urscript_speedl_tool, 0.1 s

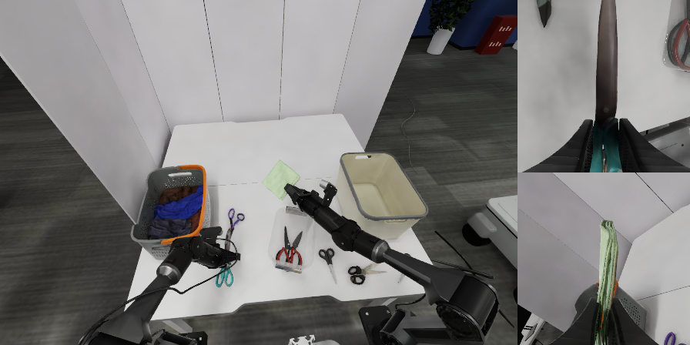R 88 579 473, -62 5 78, 51 79 35, 7. L -133 771 316, 30 93 21, 95 -28 -10, 18. Camera 936, -2 73 69, 100 3 0

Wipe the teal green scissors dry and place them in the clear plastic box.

speedl(in_tool([-0.088, -0.067, 0.066, 0.24, -0.57, -0.14]), a=5) # right
rq_move(255) # right
speedl(in_tool([0.103, 0.050, -0.027, -0.03, 0.21, 0.64]), a=5) # left
rq_move(255) # left
